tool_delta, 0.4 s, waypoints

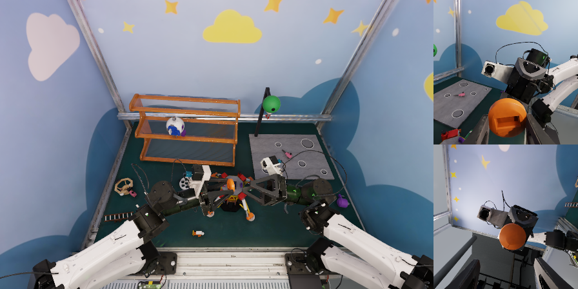R 111 542 284, -98 -19 5, -18 97 18, 61. L 43 541 285, 95 -10 29, 27 -19 -94, 41. Camera 882, 2 77 64, 100 -2 0

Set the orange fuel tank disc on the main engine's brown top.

R500498500500501499501 L509507497497503502487
